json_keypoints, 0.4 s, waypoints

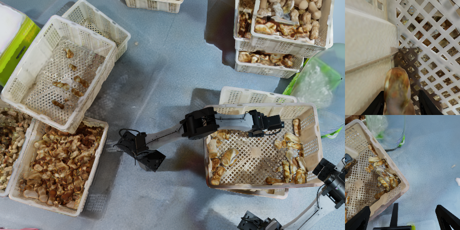R 279 -362 679, 46 -2 -89, -3 -100 1, 94. L 388 -45 363, 37 1 -93, -78 -54 -32, 48. Camera -241 -17 2209, 24 16 -96, 56 -83 0
{"right": {"points": [223.4, -359.5, 785.9, 280.3, -304.9, 679.0, 276.8, -419.2, 679.8]}, "left": {"points": [343.7, -46.8, 474.8, 361.0, -63.5, 352.3, 414.5, -26.8, 374.0]}}

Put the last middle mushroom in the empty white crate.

{"right": {"points": [223.4, -359.3, 785.9, 280.4, -304.5, 679.0, 276.9, -419.0, 679.8]}, "left": {"points": [346.9, -45.7, 469.0, 369.4, -58.8, 348.0, 416.3, -26.0, 368.4]}}
